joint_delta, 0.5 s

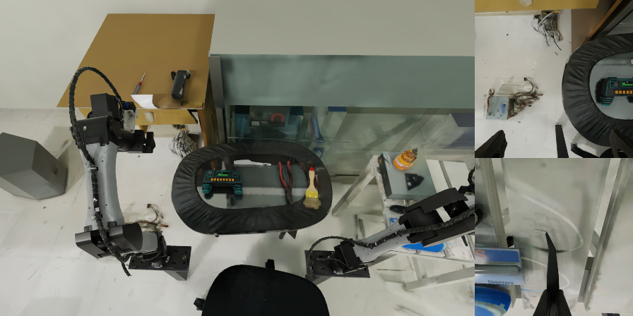R joints -77 109 105 -87 2 -76, 74 -655 172, -3 0 -100, -2 -100 0, 8. L joints 13 77 99 -84 6 10, 274 353 312, 47 0 -88, 1 -100 1, 93. Camera -191 14 977, 54 3 -84, 4 -100 -2

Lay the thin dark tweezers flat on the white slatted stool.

R484483452534484488495
